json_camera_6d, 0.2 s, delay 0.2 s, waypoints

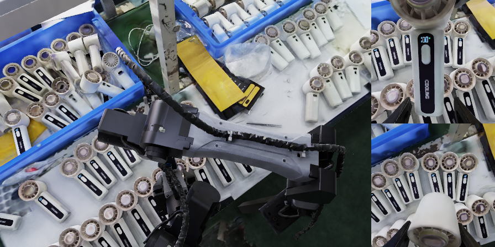R -66 26 588, -11 -3 99, 98 -16 10, 59. L -32 137 613, -19 -42 89, 96 -25 8, 57. Camera 761, -1 -36 -93
{"right": {"position": [-0.066, 0.026, 0.588], "rotation": [-0.159, -0.986, -0.047, 0.981, -0.164, 0.104], "gripper": 0.059}, "left": {"position": [-0.032, 0.137, 0.613], "rotation": [-0.188, -0.874, -0.449, 0.964, -0.251, 0.085], "gripper": 0.057}}

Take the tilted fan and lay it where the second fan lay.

{"right": {"position": [-0.066, 0.025, 0.587], "rotation": [-0.153, -0.987, -0.050, 0.982, -0.158, 0.108], "gripper": 0.044}, "left": {"position": [-0.038, 0.135, 0.626], "rotation": [-0.179, -0.879, -0.442, 0.963, -0.250, 0.105], "gripper": 0.057}}
